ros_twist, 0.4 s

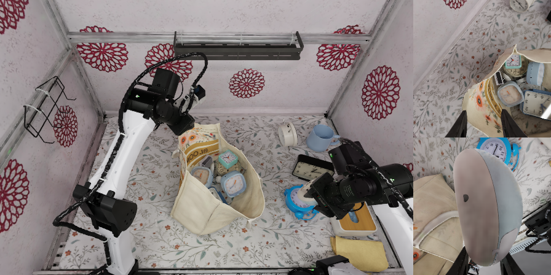R 165 -241 259, 27 19 -94, -75 -57 -33, 37. L 410 118 321, 49 -35 -80, -75 -63 -18, 41. Camera -128 62 891, 64 -1 -77, -1 -100 0

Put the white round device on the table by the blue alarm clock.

right_twist: {linear: {x: -0.003, y: -0.073, z: -0.184}, angular: {x: 0.16, y: 0.84, z: -1.14}}
right_gripper: {position: 0.025}
left_twist: {linear: {x: 0.000, y: 0.000, z: 0.000}, angular: {x: 0.00, y: 0.00, z: 0.00}}
left_gripper: {position: 0.041}
